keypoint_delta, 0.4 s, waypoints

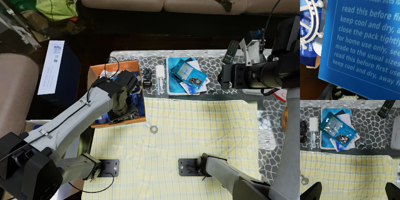R 270 404 228, 0 90 44, 100 -1 2, 92. L -114 615 165, -1 100 -2, 89 2 46, 47. Camera 698, 0 93 36, 100 0 0

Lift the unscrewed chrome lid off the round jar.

R500500500 L499481503495498501510500501
